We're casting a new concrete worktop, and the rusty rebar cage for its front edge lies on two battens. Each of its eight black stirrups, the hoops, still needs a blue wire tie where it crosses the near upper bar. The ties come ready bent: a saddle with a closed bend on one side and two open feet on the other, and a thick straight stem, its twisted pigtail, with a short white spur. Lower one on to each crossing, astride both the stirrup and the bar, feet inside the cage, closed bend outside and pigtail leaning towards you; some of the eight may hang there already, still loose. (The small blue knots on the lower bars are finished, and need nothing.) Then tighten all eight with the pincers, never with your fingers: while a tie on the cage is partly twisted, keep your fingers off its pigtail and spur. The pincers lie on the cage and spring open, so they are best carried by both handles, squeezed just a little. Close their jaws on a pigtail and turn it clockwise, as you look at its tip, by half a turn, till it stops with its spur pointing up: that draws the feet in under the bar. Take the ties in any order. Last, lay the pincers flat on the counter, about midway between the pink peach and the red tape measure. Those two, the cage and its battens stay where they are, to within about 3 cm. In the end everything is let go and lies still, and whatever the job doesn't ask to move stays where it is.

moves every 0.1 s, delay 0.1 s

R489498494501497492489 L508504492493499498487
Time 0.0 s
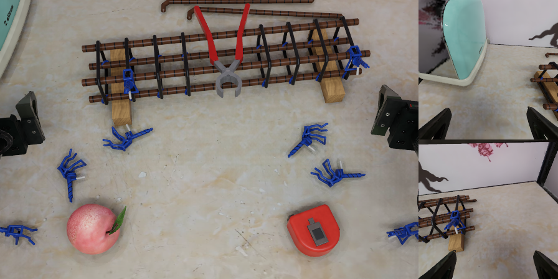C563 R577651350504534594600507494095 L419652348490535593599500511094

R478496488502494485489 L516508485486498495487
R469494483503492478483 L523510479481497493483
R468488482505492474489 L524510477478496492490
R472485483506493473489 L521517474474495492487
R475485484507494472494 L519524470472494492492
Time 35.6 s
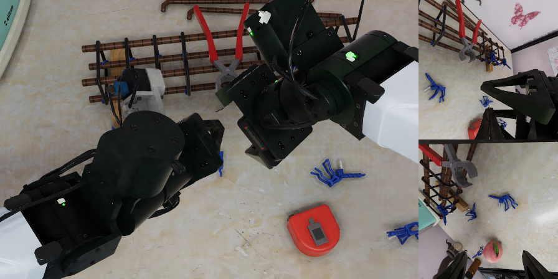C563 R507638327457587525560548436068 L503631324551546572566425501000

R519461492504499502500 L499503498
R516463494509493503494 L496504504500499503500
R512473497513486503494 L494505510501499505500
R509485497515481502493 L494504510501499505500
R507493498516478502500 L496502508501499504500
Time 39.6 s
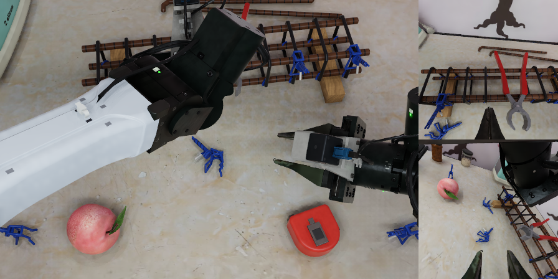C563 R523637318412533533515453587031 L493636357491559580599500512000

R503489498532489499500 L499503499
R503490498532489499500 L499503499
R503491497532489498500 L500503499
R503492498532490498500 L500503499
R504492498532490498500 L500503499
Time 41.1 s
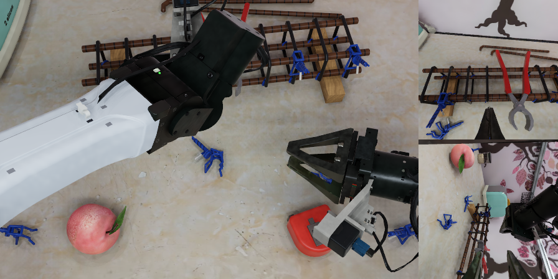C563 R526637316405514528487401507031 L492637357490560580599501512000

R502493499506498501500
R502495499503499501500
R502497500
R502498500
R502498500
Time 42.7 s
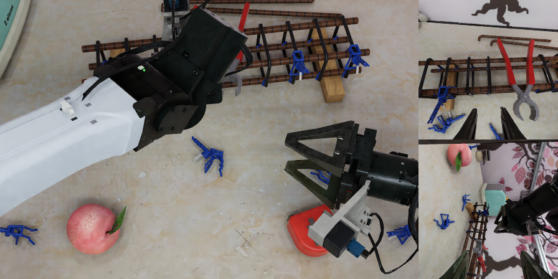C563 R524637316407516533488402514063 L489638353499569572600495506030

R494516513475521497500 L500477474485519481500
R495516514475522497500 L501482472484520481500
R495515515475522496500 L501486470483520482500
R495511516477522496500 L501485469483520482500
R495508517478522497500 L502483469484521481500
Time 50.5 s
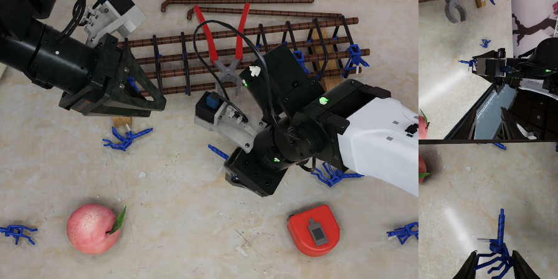C563 R511658318457589514546508589044 L486622325578562490559422480030

R509461494515485513490 L517508510
R507458496517483515490 L508503508
R508458498518480516490 L505501506
R505454503519478517490 L504501505
R495453516520477517490 L504501505
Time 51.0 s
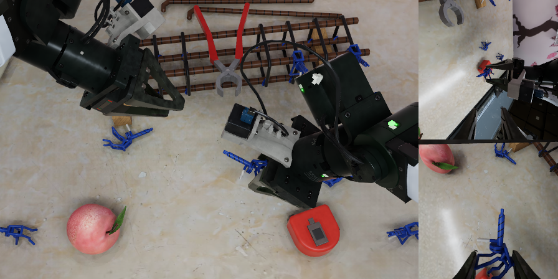C563 R517647315442580518528499596044 L489624327578562490560422481030

R489455522520476517490 L503501504
R487460521517482514490 L503501503
R483464523517482514490 L503500501
R482469520515483513490 L502499500
R484471521514485512490
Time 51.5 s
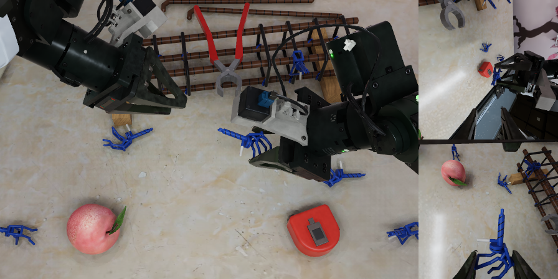C563 R514639321429569514508488599044 L490625328578562490560422480030

R484477518514487512490
R485481512513489511490
R485485509511491510490
R487488507510492508490
R488491506508493507490
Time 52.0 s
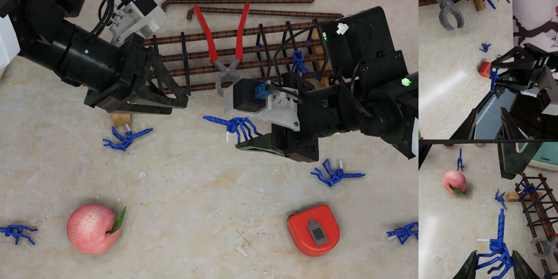C563 R509637326422561513499478597044 L490625328578562490560422480030

R489493505507493507490
R488494503506493507490
R489494502506493506490
R491492501505495505490
R494490501505496505490
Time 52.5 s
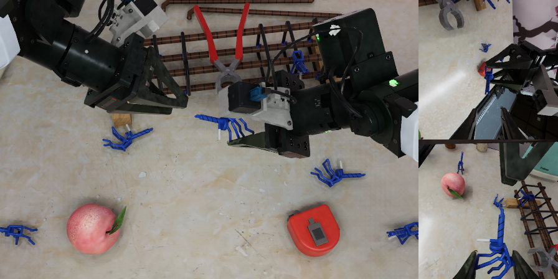C563 R506639327419557511494474596044 L490625328578562490560422480030

R496490501504497504490
R496491500503497504490
R497491501503498504490
R497491501502498503490
R499493501
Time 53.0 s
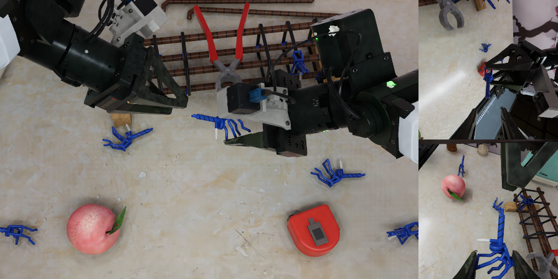C563 R505638327417555511493471595044 L490625328578562490560422480030

R500495501
R500496501
R500496502
R501496502
R501497502
R501497502
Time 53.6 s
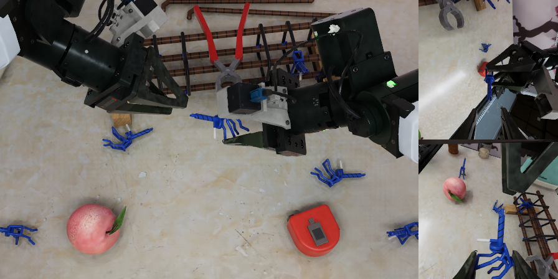C563 R505637327416554510492470595044 L490625328578562490560422480030

hold
hold
hold
hold
hold
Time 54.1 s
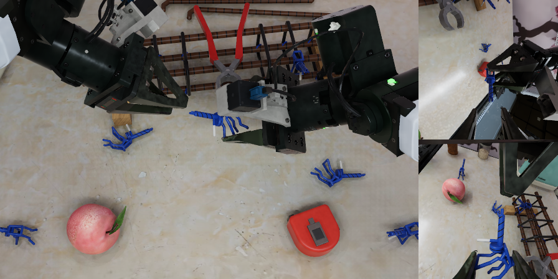C563 R505636327416554510492470595044 L490625328578562490560422480030

hold
hold
hold
L507504498502500499500
L513507497503499498500
L516509496503499497500
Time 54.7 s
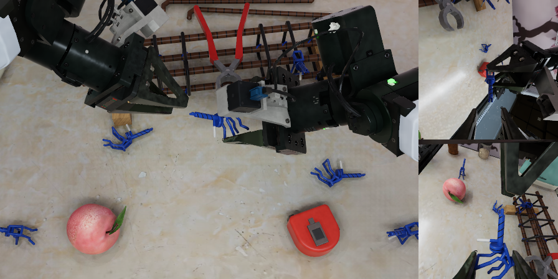C563 R505636327416554510492471595044 L491626327578562490559422479030

L516508498502498498500
L514504502503498498500
L512504503502498499500
L510504502
L509504501
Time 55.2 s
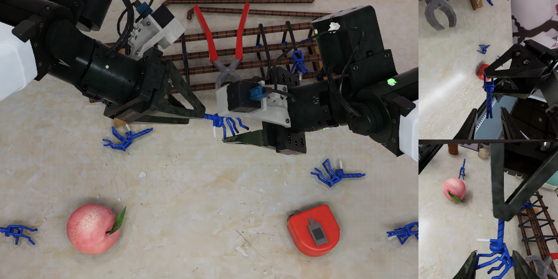C563 R505636327416554510492471595044 L497628326579561491558421478030

L508506501
L508508500
L507508500
L505507500500499500494
L503505501500499500494
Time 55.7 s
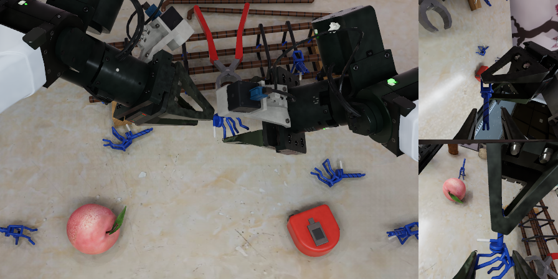C563 R505636327416554510492471595044 L499629326579560492557421477028

L502505501
L501504500
L501504500
L501504499
L501502500500499500476
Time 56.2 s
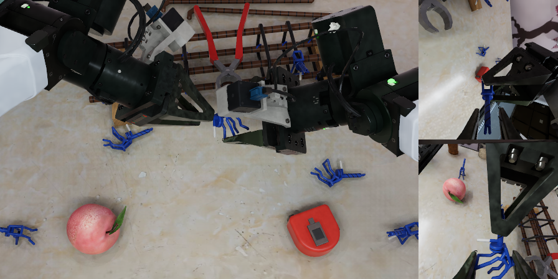C563 R505636327416554510492471595044 L499630326579560492558421478025

L501501500500499500476
L500499500500500500491
L500499500500500500494
L500498500501500500494
L500498500501500500494
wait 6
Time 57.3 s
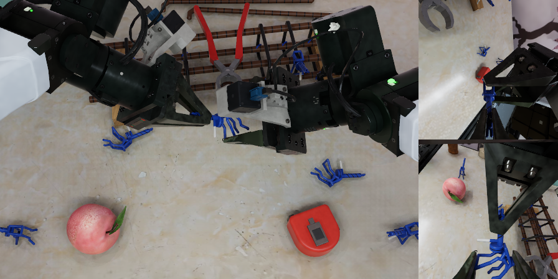C563 R505637327417554510492470595044 L499631326579561493558422478007

R499500500500500500525
R499500499500500500525
R500500500500500500519
hold
hold
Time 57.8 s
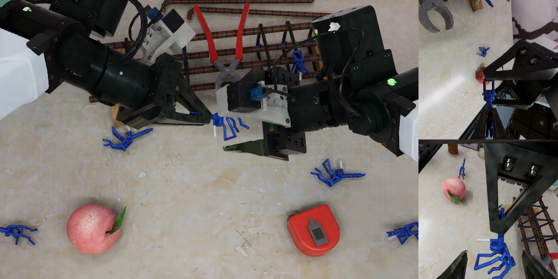C563 R505636327417554510492470595067 L499631326579561493558422478007

hold
R503498499
R507496499
R519489495501500500500
R531483492501500500500
R529485491
R517494489507497498488 L496502503501498502494
R505505488513495496488 L492504506502497504494
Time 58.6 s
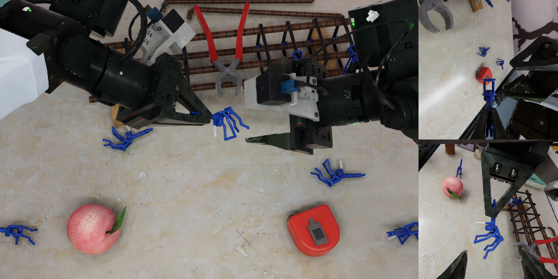C563 R514629327416553516495464593063 L499631326579561493558422478007

R500512488518495494484 L491502514506492510494
R497516490521496493490 L491500520509488515494
R494515494525496493485 L492496525512485518494
R494514498526497494490 L494492529513483520494
R495513499528498494488 L493492530514482520494
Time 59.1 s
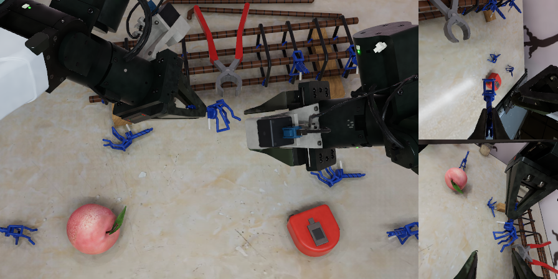C563 R512633321418552522486444581038 L498631331569572507571434477007

R495511501528499494493 L490495531513481521494
R494510501529499494500 L487501530512480522494
R494509502529499494500 L486504530512479523494
R495510502529499494500 L487510531512479523494
R495509502530500494500 L487517531511479524494
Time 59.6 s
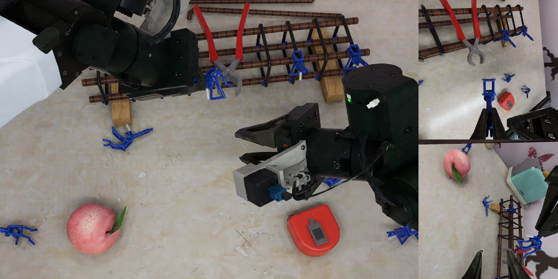C563 R510637318419548533478422559031 L497627340548581532587455481007

R495507503530500495500 L486522532511478524494
R495506502530500495500 L485522532512478524494
R495504504529500496500 L484519531512479522494
R496502503527501496500 L486514529512481520494
R497501504524501497500 L487511527511483517494
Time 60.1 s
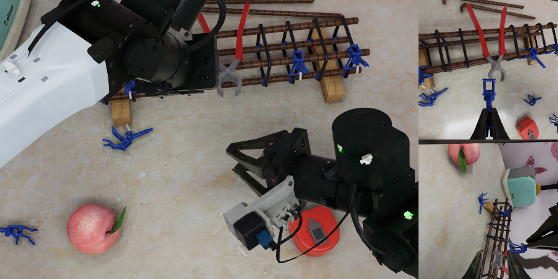C563 R507641316420540544472409531031 L496634347520585548598480495007

R499500505517502498500 L489507522509486512494
R500500506511502498500 L489507518508488511494
R501501506506502498500 L490507518507489510494
R501504504503502498500 L492508518507489511494
R501506503502502498500 L494509518507489511494
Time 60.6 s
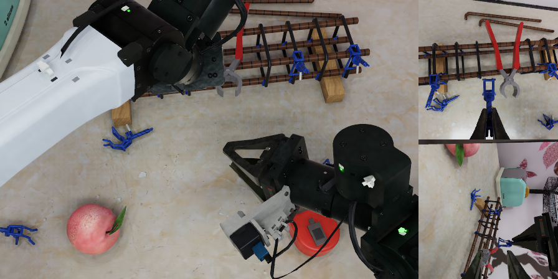C563 R507640317420535548471406519031 L494635352506582556600491503007

R501506503502502498500 L493510516507489512494
R501507502 L492508513506491510494
R501507500 L492506510504493508494
R501506499 L492504508503494506494
R500503499 L493504507502495505494
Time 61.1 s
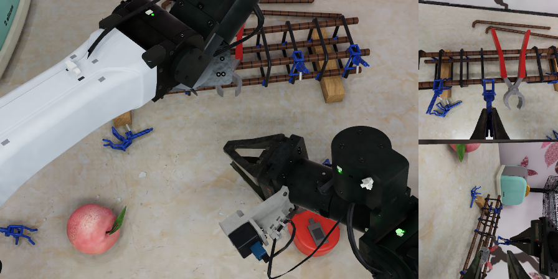C563 R507641318421535550470406517031 L494636354498580560600497508007

L493506507502495504494
L494507506501495504494
L495506505501496504494
L496504503501497503494
L497501501
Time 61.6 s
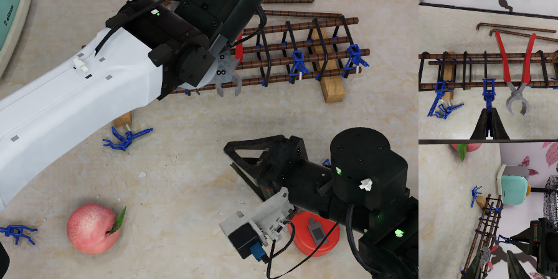C563 R507641318421535551469406517031 L492638356493579561599500512007

hold
hold
hold
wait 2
L501509498502501501494
L500517497505500502494
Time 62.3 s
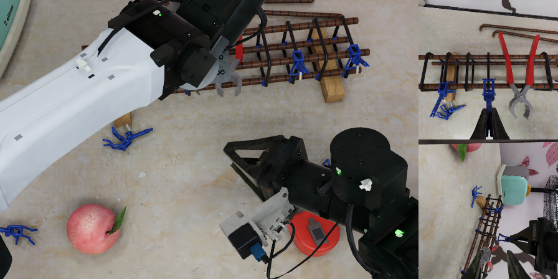C563 R507641317421535551469406517031 L492638356491578562599501513007

L500522497504500502494
L500515499504500500494
L502505503505500497494
L501508502503500498494
L500509502503500498494
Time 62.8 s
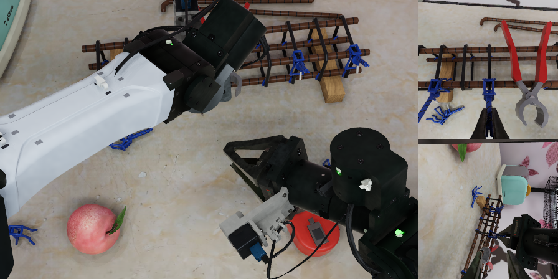C563 R507641317421535551469406517031 L492647355488576564599504514007

L500511502
L500514501
L500515500
L500511501
L501507501
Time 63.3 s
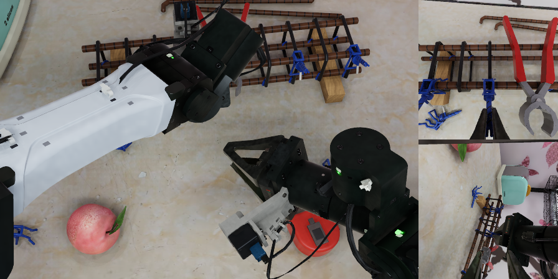C563 R507641317421535551469406517031 L491651356489575565599503514007

L501505501500501499514
L500505500499501500511
L500506500499501500509
L500506500
L499506500
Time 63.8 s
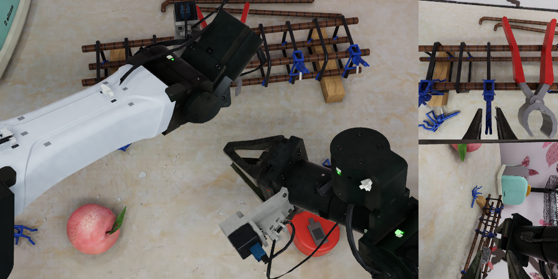C563 R507641317421535551469406517031 L492651356489575566599502514018

L499505499
L499505499
L500503499
L502493491
L503484483
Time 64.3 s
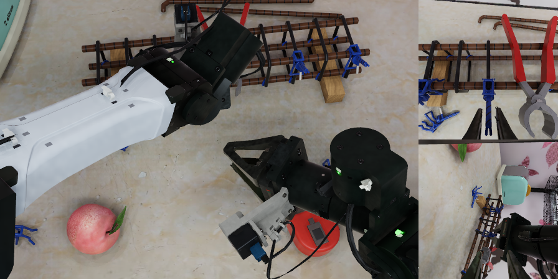C563 R507641317421535550469406517031 L492652356490575565599502513018

L501470472499501500500
L500456463500502500500
L486454468499508502500
L472462476498514505500
L461477483495519509540
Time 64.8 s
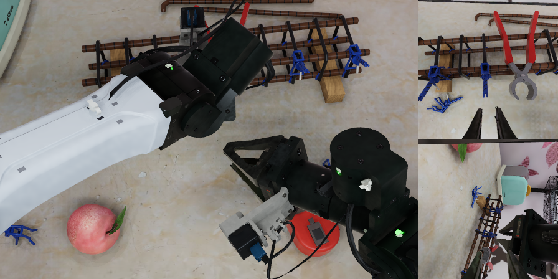C563 R507641317421535550469406517031 L492642345494576565600504505018

L457486487493522511540
L462490489493525511525
L468490488493528511500
L474494489494529510500
L477498489494529510500
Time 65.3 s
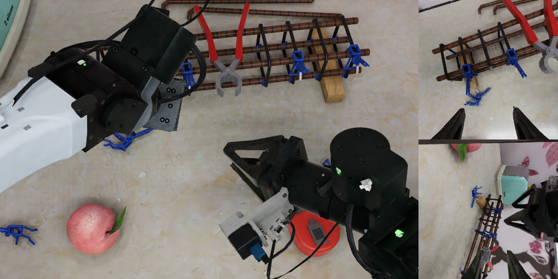C563 R507641317421535550469406517031 L475642342499582557596517478060

L480507490494529510500
L483511491494529509500
L486516493495529508500
L489519495495529508500
L493518497497528506500
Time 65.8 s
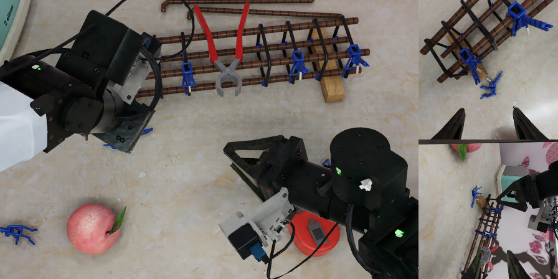C563 R507641317421535550469406517031 L466652338503589545580525446060

L496515499498525505500
L497514500498521504500
L500507501499515502500
L500508502499512502500
L500508501499511501500
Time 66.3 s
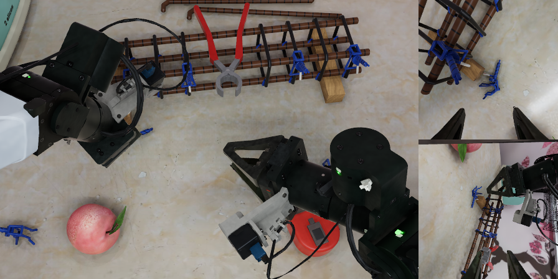C563 R507641317421535550469406517031 L463658337507591541564528428060

L499509500499509501500
L498509499498508501500
L498507500499507501500
L499506501499507501500
L498507500499507501500
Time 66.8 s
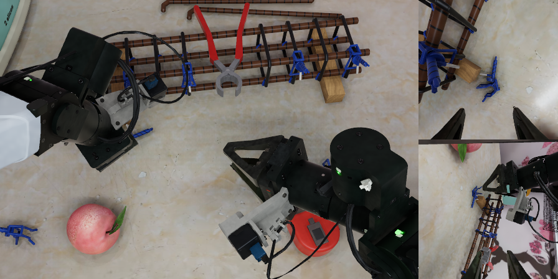C563 R507641317421535550469406517031 L462662337507592538555529421060

L499505500499506500500
L500503500499504499500
hold
hold
hold
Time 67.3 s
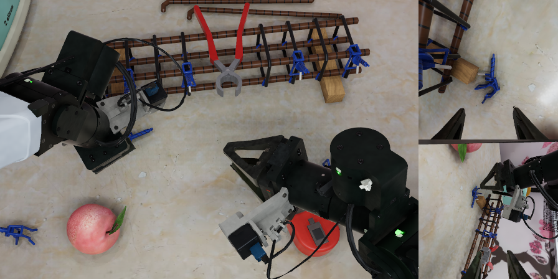C563 R507641317421535550469406517031 L461663336507593537551529419060

hold
hold
hold
hold
hold
